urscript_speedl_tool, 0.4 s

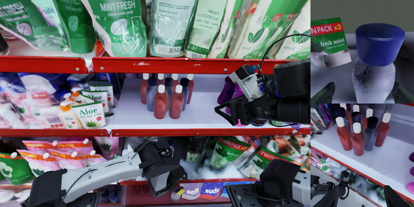R 235 280 328, -41 57 71, 87 0 50, 70. L 86 728 417, 2 21 98, 100 1 -2, 86. Camera 831, 2 64 77, 100 -3 0

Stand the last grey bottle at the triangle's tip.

speedl(in_tool([0.000, 0.000, 0.000, 0.00, 0.00, 0.00]), a=5) # right
rq_move(65) # right
speedl(in_tool([0.002, 0.003, 0.017, 0.00, 0.00, 0.00]), a=5) # left
rq_move(18) # left
